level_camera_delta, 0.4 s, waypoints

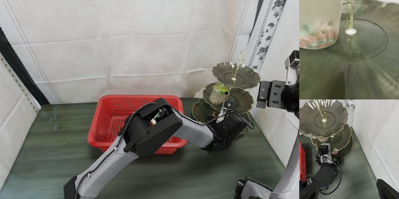R 354 361 416, 20 71 68, 96 0 -28, 92. L 297 606 575, 31 37 88, 94 1 -34, 75. Camera 679, 0 65 76, 100 0 0

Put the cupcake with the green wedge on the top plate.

R500500500 L483485472500498501501
